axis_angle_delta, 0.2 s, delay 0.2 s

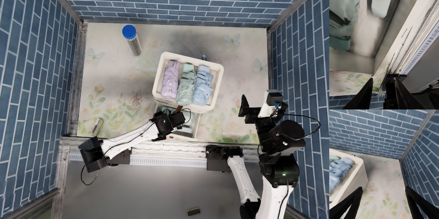R 247 -301 356, 91 -2 -41, 6 -98 17, 88. L 102 73 116, -15 15 -98, -97 -23 11, 45. Camera 124 24 926, 11 1 -99, 5 -100 -1

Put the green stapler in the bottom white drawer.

right position: 0.0 0.0 0.0; rotation: -0.95 0.18 0.26 0.1; gripper: 8.8
left position: 1.6 6.1 0.8; rotation: -0.05 -0.19 0.98 8.4; gripper: 5.0
